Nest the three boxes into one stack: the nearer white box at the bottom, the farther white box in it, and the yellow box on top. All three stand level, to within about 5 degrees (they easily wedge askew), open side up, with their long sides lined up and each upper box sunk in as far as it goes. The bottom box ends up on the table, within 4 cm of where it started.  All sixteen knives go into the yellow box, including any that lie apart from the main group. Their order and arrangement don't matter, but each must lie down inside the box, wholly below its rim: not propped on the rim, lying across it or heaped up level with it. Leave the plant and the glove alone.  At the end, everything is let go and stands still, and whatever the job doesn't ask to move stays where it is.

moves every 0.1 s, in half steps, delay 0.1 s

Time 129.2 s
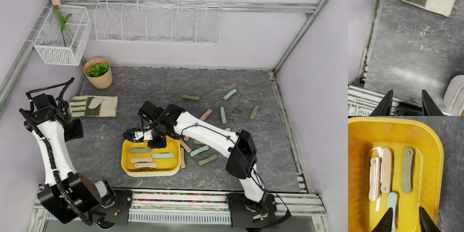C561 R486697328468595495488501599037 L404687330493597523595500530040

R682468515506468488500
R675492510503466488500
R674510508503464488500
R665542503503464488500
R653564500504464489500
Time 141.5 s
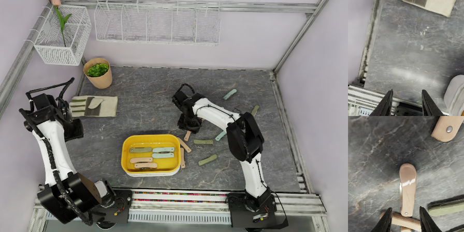C561 R521728353500600498594499466039 L404687330493597523595500530040

R507536510
R505526511
R506520508
R508512507
R509508505
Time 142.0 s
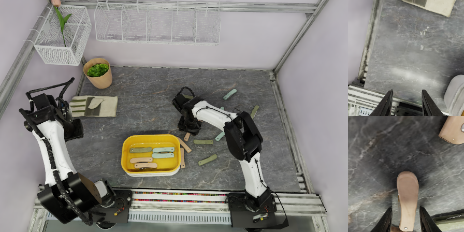C561 R521732353500600499594500466039 L404687330493597523595500530040

R509506505
R511506504
R511504504
R511504504
R510504502
R510504502
R510504502
R510504502
R510506502
R510504502
R508504503
R505504502
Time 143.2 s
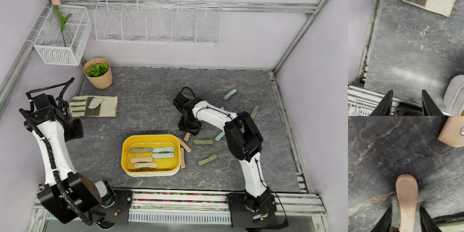C561 R522732354499600499594500465039 L404687330493597523595500530040

R505504502
R505502502
R505502502
R505502502
R505502502
R505502502
R504502500
R504502500
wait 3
R501500502499500498468
R501500502499500498468
R501500502501500497484
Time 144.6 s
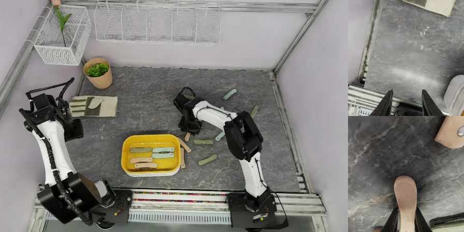C561 R522733353500600498594500465023 L404687330493597523595500530040

R501500502501500497485
R501500502499500498485
R501484502
R500470500
R496428495502482499490
R488386494507464501490
R479352488511434504490
R474328479516410506490
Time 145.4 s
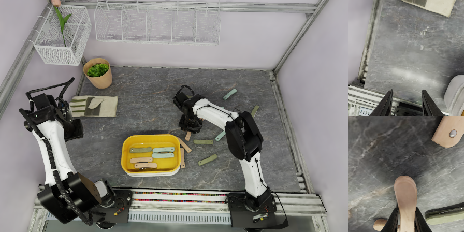C561 R522726354501600497597498475023 L404687330493597523595500530040

R468324469519394507490
R468332460518384505490
R469354453515382504490
R469370448513380500490
R462388438513380500490
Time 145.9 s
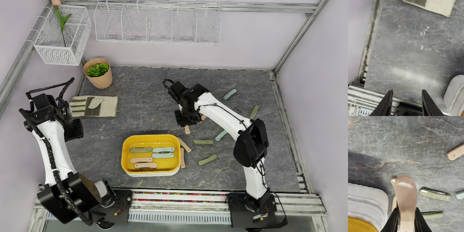C561 R515701350496600505593502538023 L404687330493597523595500530040

R451398430516378501490
R442418419514378502490
R434430412514378502490
R427456411512380503490
R419482410512380501490
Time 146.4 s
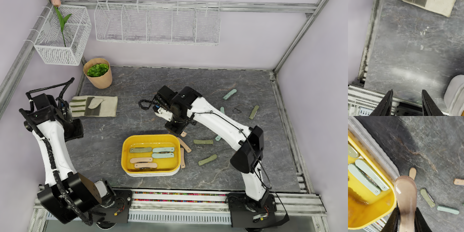C561 R502692336493600506544498590023 L404687330493597523595500530040

R434536427504402494490
R447582445497422488490
R469606473493452486490
R481608489491472486490
R484568494496484495490
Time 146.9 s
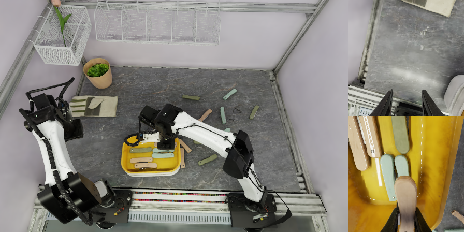C561 R495707326502600500501500600023 L404687330493597523595500530040

R480534496499490503490
R482508495500492504490
R484500494500494504490
R488498493499494503490
R488496493500494504490
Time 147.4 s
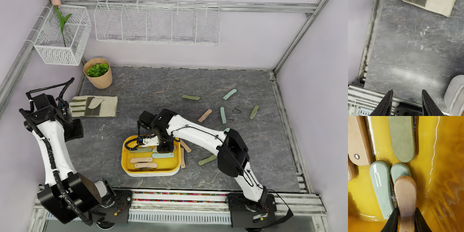C561 R495713326504600499499501600023 L404687330493597523595500530040

R488492493500494504490
R488492493500494504490
R489492492500494504490
R489492492500494504490
R489492492499494503490
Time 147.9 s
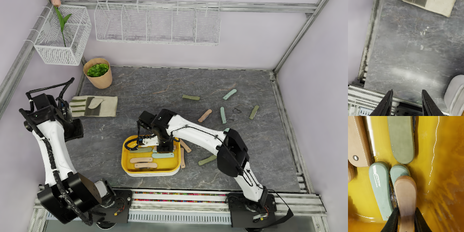C561 R494713327503600499499501600023 L404687330493597523595500530040

R491492491499494503490
R491492491
R491492491
R491492491
R491478491500496504519
R491466491503496505519
R494428492506498513515
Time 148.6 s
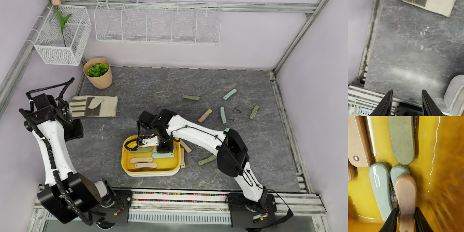C561 R494712326503600500498501600040 L404687330493597523595500530040

R497394493509498518500
R530362493509510533500
R562338490511520546500
R605374488506538559500
R623422497501552568500
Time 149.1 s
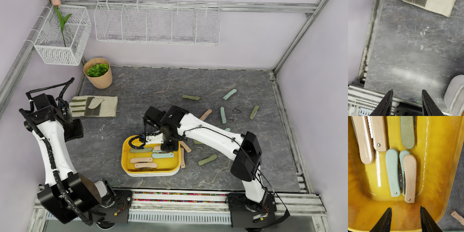C561 R503694324488599504504496600040 L404687330493597523595500530040

R607500516498560574500
R569542534499560582500
R523574553507558590500
R495580569514556595500
R459568581521546590500
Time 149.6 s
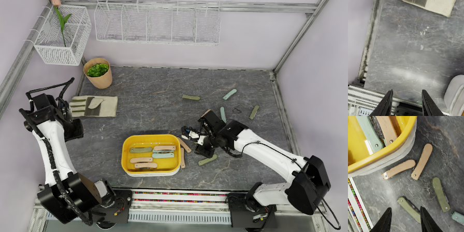C561 R530712324459591510545510589040 L404687330493597523595500530040

R435550595526540583500
R410518596528526569500
R408504586528516553500
R420478569524508542500
R434468551523504534500
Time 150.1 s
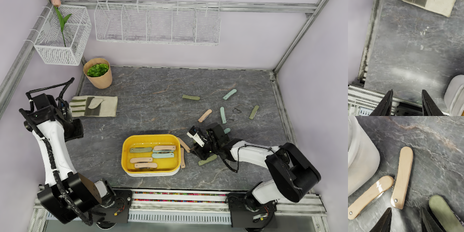C561 R523730335441577525559519579040 L404687330493597523595500530040

R451462532517500527500
R463464520514498520500
R473466513510498517500
R476470509507498514500
R478474506506498513500
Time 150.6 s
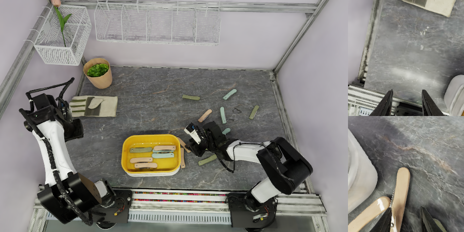C561 R520728338437572530558518579040 L404687330493597523595500530040

R480474505506498513500
R480474505506498513500
R480476505505498511500
R480476505505498511500
R481476502505498511500
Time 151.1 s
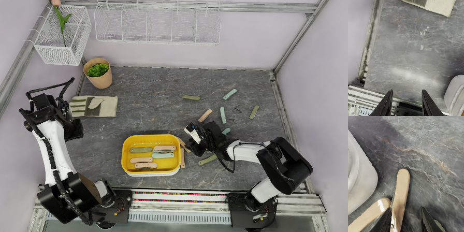C561 R520728338437571530558519579040 L404687330493597523595500530040

R482476504505498511500
R482476504505498511500
R482476504505498511500
R482476504505498511500
R482476504505498511500
R485478505505498511500
R486480504504498509500
R492486502503498505500
R495488503
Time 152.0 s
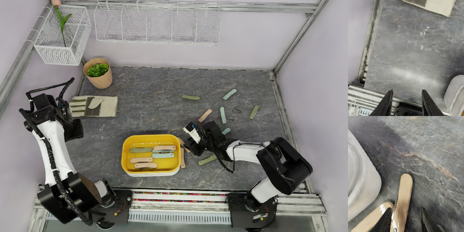C561 R518726339434569531558520579040 L404687330493597523595500530040

R496490502
R496490502
R496490502
R496490502
R496490502
R496490502
R497490504
R497490504
R497492504
R497492504
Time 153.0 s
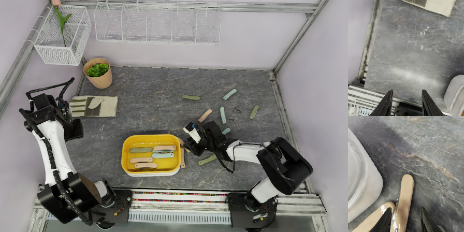C561 R518726339434568530557520580040 L404687330493597523595500530040

R497492504
R497494504
R497492504
R497492504
R497494504
R497492504
R497494504
R497492504
R493496503503510501500
R487498502503520501500
R480508505503532501500
R480522514504542498500
R487530524502538499500
R494540529501530497500
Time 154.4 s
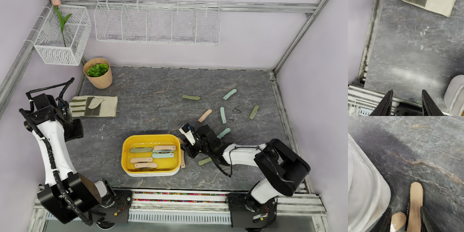C561 R511726337436567537564521574040 L404687330493597523595500530040

R504532531501522497500
R502518528504514498500
R503518516500510496500
R504516514500508496500
R505516511500506496500
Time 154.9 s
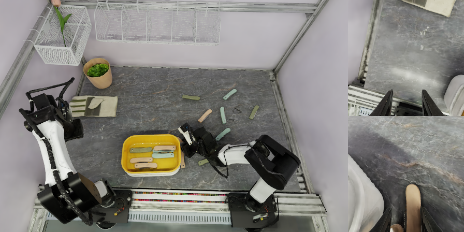C561 R510729340438566542569521569040 L404687330493597523595500530040

R504514509502506495500
R504512509502504495500
R504512509502504495500
R505512511502504495500
R505512511502504495500
R505512511502504495500
R505512511500506496500
R505512511500506496500
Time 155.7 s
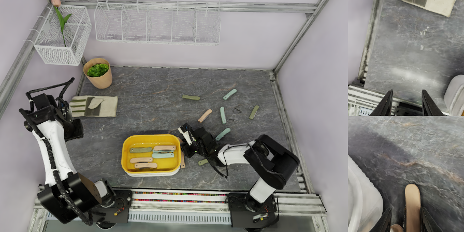C561 R511729340439567542570521569040 L404687330493597523595500530040

R504508509500504496500
R503506507
R503506507
R505508506
R507510506
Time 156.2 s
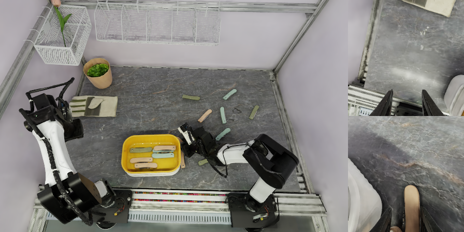C561 R510730341439567543570520568040 L404687330493597523595500530040

R507510506
R506510504
R506508504
R506508504
R506508504
R506508504
R506512504
R505516502
R505514502
R504508503
R504506503
R504506503
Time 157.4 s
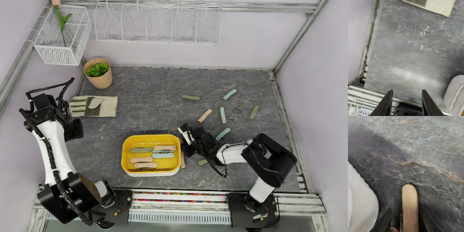C561 R511731341440568543571520568040 L404687330493597523595500530040

R504506503
R503506501
R503506501
R504506500
R504506500
R504506500
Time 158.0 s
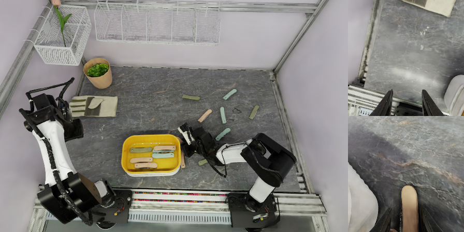C561 R510731341440567543571520568040 L404687330493597523595500530040

R504506500
R504506498
R504506498
R504508498499502498467
R504512498499502498467
R504510498500500500483
R505510496499500498487
R506510495499500498487
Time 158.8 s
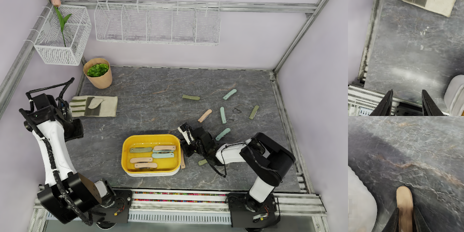C561 R510731342440566544571519568021 L404687330493597523595500530040

R508512494498500496487
R508512494
R508512494
R508512494
R508510494
R508510494
R508510494
R508510494
R506510495
R506510495
R511496490
R515484486
R531444476
R544406466
R551358463
